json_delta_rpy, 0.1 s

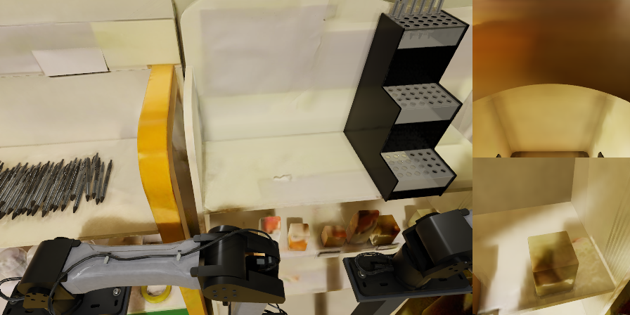R 142 -575 -144, 89 -18 -42, -20 -98 0, 92. L 147 -14 -256, 94 -7 -32, -7 -100 2, 63. Camera -218 19 540, 72 -4 -69, -7 -100 -1

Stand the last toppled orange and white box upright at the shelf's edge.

{"left": {"position": {"x": 0.0, "y": 0.2, "z": 2.1}, "rotation": {"roll": 0.0, "pitch": -0.2, "yaw": 0.0}, "grip": 0.67}}
